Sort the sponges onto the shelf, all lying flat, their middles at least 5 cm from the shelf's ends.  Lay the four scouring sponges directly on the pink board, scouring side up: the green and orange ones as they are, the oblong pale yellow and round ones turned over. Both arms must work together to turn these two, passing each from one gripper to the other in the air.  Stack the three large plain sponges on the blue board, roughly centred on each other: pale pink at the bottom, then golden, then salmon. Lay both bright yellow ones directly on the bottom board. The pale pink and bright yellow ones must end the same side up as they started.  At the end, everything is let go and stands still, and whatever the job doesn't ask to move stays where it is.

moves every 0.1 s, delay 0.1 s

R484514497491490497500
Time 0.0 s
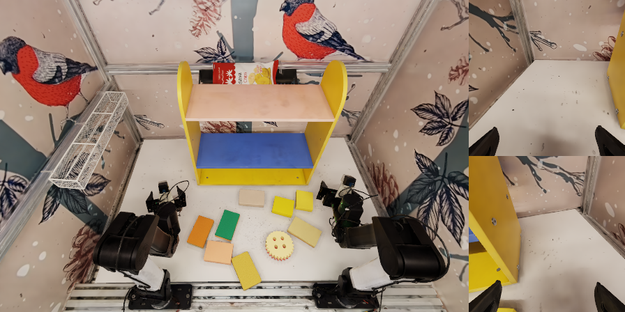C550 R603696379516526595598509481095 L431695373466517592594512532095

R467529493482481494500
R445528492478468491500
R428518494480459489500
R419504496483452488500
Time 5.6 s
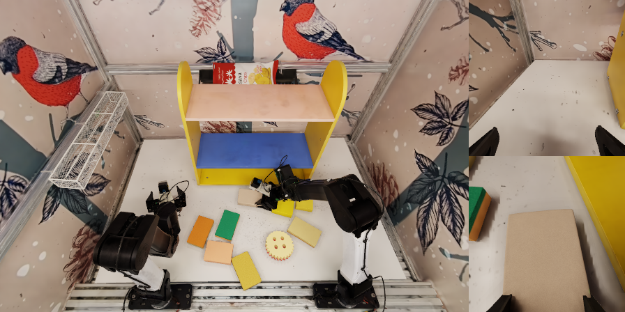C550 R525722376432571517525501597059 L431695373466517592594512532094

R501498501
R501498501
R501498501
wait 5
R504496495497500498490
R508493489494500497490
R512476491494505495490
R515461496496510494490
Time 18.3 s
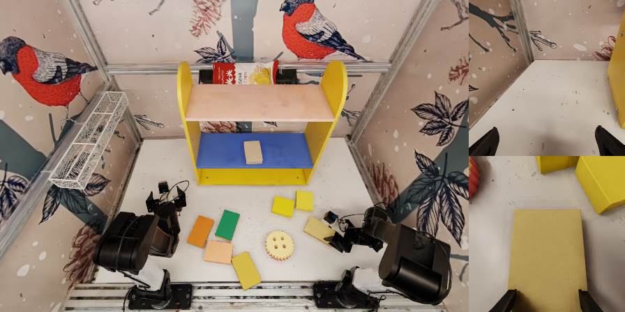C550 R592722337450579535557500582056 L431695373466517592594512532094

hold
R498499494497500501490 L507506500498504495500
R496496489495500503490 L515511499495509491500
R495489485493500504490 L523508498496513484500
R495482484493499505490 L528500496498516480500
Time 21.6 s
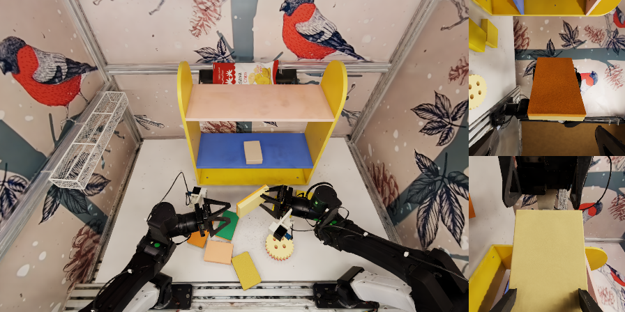C550 R520657344404501528499400501056 L498660331596503527502400503094

L500482504506497497500
L500484503505498498500
L500485502504499498500
L500485501504499498500
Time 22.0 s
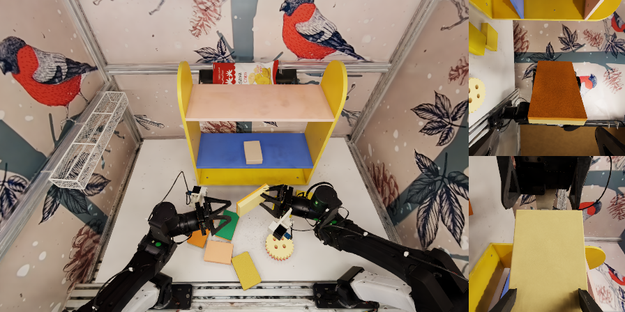C550 R520657344404501529499400500056 L498659332596502529501400502094

L500488501504499498500
L500493500
L500497500
hold
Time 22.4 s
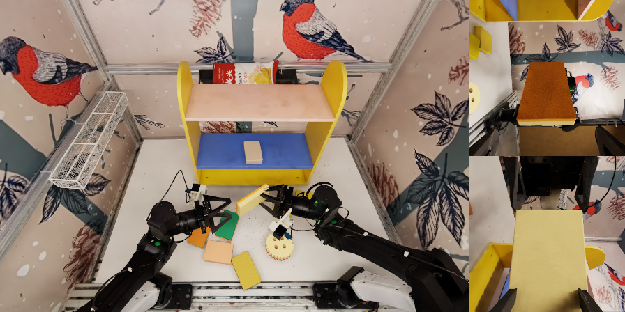C550 R520657344404500529499400500056 L498656332595499530499400499094

hold
hold
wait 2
L503497504502499499500
L507494508503497498500
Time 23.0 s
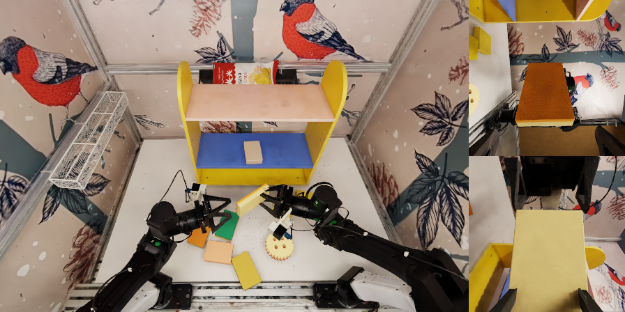C550 R520657344404500529499400500056 L498656333595499530499400498094

L516495511502498498500
L522497513
L526501513499499500500
L527501512499499500500
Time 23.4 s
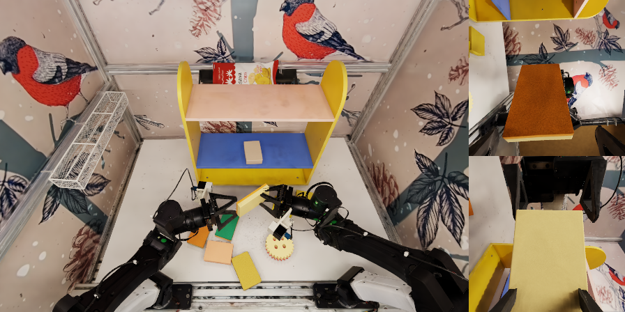C550 R520657344404501529499400500056 L505657335596499529499400499094

L521498509
L515496508501499499500
L507498507501498500460
L503499505501498500460
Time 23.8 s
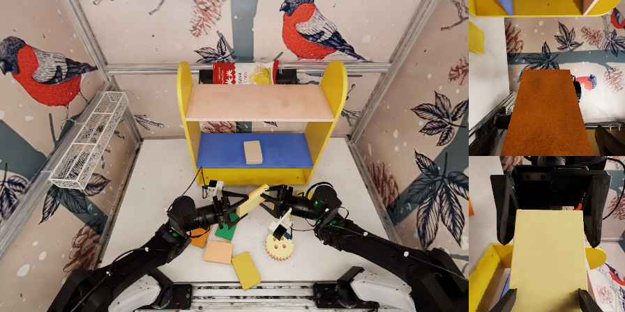C550 R520657344404501529499400500056 L511657336596499528499400500085

L501499503501499500460
L501499502501499500460
L501499502501499500460
L501499502501500500460
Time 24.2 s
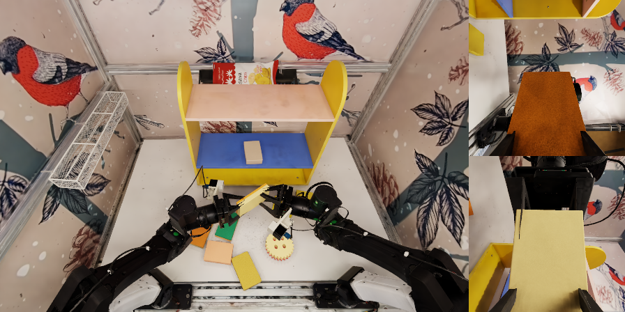C550 R520657344404501529499400500056 L511657337596499529499400500056

hold
hold
hold
hold
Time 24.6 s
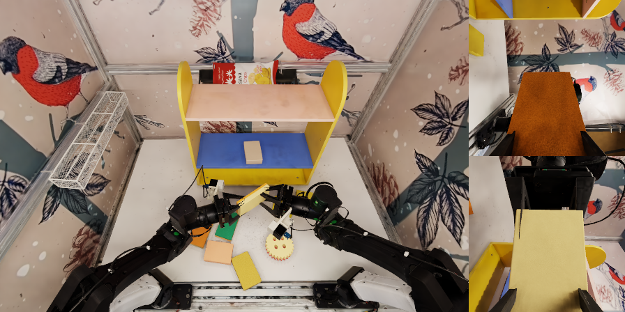C550 R520657345405501530499400500056 L512657337596499529499400500056

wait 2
R500501498
R500501498
R500501498
R500501498
R499501498
R500501498
R500501498
R500502498
R499501498499499500539
R500502498499499500539
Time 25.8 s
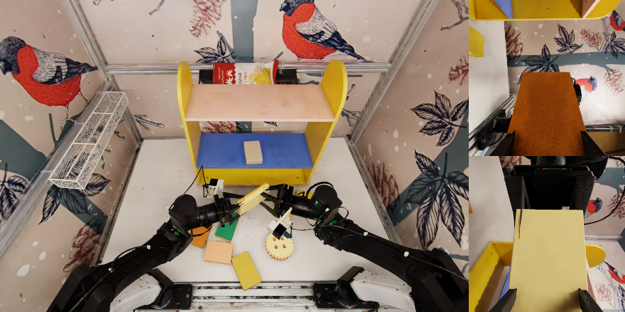C550 R520657345405501530499400500059 L512656337595499530499400499056

R500502498499499500532
R502501503 L499504499
R503501504 L499506499
R503502505 L499506498
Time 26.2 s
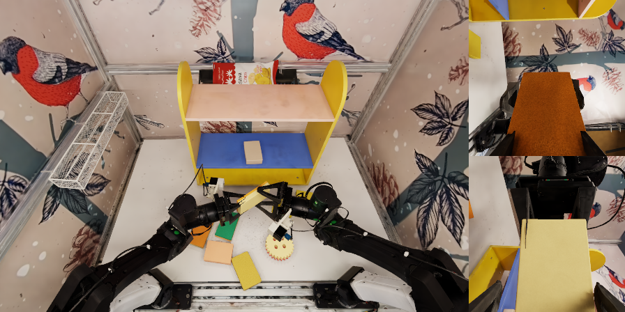C550 R520657343404501527499400500094 L512655337596498530499400497056

R502501504 L500506498
R513508496494500499500 L500506498
R525514488489497498500 L499505499
R549511494483506501500 L493521498494499506490
R564504500478514506500 L487536496490499511490
R561503510468523511500 L476519506499491516490
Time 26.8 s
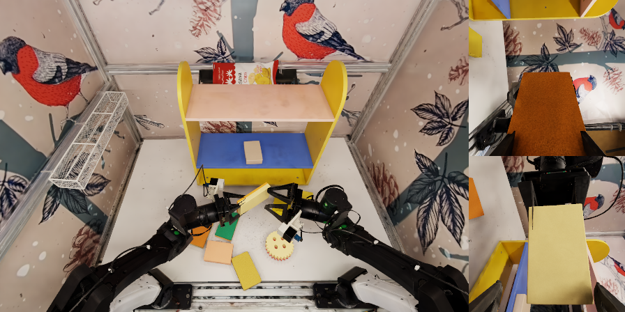C550 R531658343406502533501400508094 L511657337596500529500400499056

R550507517459526516500 L467496518509484519490
R540512522453527520500 L475467529520481524490
R542516528451531523500 L486448537526479529490
R546517531451535525500 L493445541527478534490
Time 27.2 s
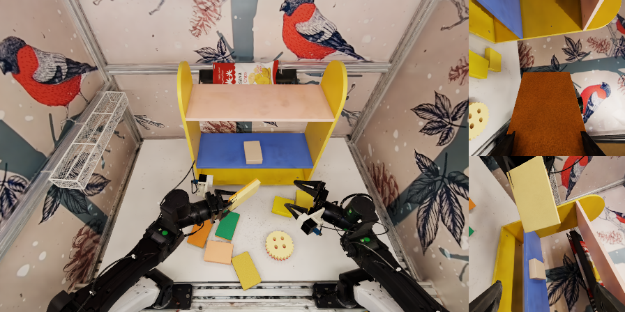C550 R547656346417502556522409535094 L504651341590509542515402488056

R547514530454537527500 L493453541525477539490
R547509528457538529500 L490460540523476541490
R548502526461539530500 L488459539522475542490
R549500524464540531500 L487461539520475542490
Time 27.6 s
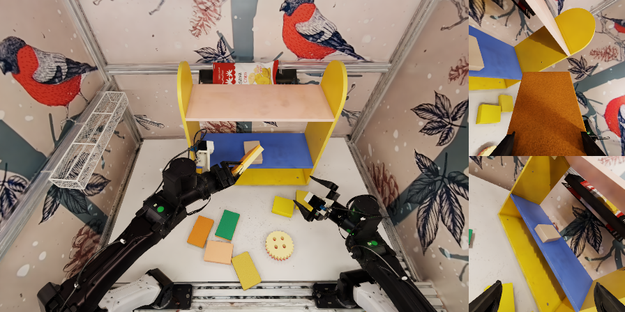C550 R560662354439515578557441557094 L506627353577517562546418465057

R550500522466541531500 L486462540519475543490
R546498520471539530500 L484471545516474543490
R543495520475536528500 L483478548514474543490
R533493516482529522500 L484489555510474542490
